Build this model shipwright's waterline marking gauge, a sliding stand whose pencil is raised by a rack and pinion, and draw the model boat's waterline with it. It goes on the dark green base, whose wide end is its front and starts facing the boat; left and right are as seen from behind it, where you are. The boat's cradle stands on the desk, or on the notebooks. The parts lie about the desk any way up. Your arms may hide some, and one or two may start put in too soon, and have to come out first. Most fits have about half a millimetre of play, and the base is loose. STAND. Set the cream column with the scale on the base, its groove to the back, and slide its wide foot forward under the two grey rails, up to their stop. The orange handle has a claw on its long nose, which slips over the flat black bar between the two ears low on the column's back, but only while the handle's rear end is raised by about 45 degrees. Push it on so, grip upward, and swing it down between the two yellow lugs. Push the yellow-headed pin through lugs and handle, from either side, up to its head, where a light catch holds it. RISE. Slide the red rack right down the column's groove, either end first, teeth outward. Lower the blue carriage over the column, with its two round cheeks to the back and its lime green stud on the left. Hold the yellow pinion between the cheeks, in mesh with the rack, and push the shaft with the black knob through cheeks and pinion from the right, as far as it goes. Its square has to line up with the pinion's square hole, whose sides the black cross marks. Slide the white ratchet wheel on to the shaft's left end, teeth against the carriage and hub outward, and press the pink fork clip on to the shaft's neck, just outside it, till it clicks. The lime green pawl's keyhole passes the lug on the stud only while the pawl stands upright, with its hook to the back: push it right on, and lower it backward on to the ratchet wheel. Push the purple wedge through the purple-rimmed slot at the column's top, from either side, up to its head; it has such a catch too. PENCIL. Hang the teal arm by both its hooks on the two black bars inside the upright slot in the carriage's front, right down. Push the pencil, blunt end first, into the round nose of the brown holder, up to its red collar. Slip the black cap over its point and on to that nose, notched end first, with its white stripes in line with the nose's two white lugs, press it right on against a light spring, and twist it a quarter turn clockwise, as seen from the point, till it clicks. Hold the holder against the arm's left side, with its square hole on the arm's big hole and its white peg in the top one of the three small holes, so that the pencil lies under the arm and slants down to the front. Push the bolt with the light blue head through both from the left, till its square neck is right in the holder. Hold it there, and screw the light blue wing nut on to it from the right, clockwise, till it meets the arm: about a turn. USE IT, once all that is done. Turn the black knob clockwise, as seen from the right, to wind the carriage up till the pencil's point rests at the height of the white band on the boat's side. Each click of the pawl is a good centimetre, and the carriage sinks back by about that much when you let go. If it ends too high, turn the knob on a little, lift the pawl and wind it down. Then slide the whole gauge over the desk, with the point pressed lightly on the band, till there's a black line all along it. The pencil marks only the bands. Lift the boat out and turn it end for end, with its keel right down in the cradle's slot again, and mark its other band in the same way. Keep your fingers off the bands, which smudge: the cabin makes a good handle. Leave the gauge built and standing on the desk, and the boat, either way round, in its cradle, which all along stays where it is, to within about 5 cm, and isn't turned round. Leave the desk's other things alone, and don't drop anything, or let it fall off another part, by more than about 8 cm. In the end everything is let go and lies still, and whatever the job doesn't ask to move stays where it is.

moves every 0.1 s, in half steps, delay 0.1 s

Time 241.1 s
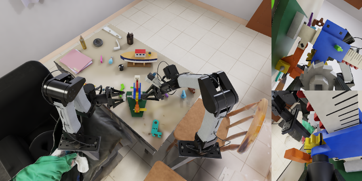C558 R508695356411541480501546589036 L481695356597511520500412547049

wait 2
L506500501
L512500502
L518498502504500499490
L516496502
L511496506
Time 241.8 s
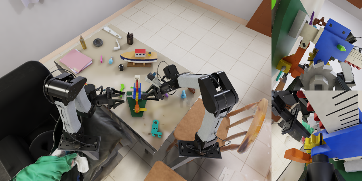C558 R508695356411541480501546589036 L482696355598511519501412547049

L507494509
L507494509
L507494509
L507494509
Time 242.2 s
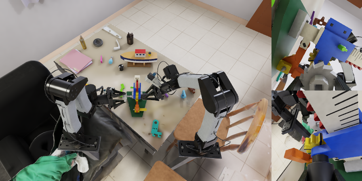C558 R508695356411541480501546589036 L482696355597511519501412547049

L505494509
L503496506
hold
hold
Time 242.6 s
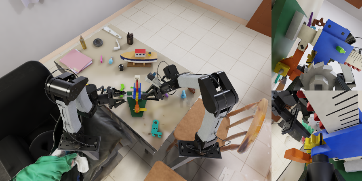C558 R508695356411541480501546589036 L483695356597511521500411546049

hold
hold
L502500498
L504498499
L506500499
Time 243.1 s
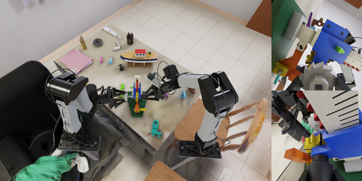C558 R508695356411541480501546589036 L483695356597511521500411546049

L508500499
L510500499
L512502502
L508502499
